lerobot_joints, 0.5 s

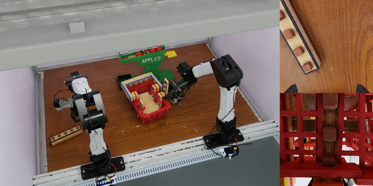R joints 16 105 56 -28 -75 104, 270 -70 114, -18 95 -26, -98 -19 0, 31. L joints 8 88 63 -61 -14 -73, 270 382 98, 5 24 -97, 99 -15 1, 71. Camera -598 311 1164, 65 -19 -74, -27 -96 1
{"right_j1.pos": 16.1, "right_j2.pos": 104.6, "right_j3.pos": 55.9, "right_j4.pos": -28.0, "right_j5.pos": -75.3, "right_j6.pos": 103.6, "right_grip.pos": 34, "left_j1.pos": 7.8, "left_j2.pos": 87.5, "left_j3.pos": 63.2, "left_j4.pos": -60.7, "left_j5.pos": -13.5, "left_j6.pos": -73.3, "left_grip.pos": 78}

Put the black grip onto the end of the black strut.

{"right_j1.pos": 16.1, "right_j2.pos": 104.6, "right_j3.pos": 55.9, "right_j4.pos": -28.0, "right_j5.pos": -75.2, "right_j6.pos": 103.6, "right_grip.pos": 22, "left_j1.pos": 10.9, "left_j2.pos": 89.9, "left_j3.pos": 61.3, "left_j4.pos": -62.5, "left_j5.pos": -26.7, "left_j6.pos": -88.5, "left_grip.pos": 79}
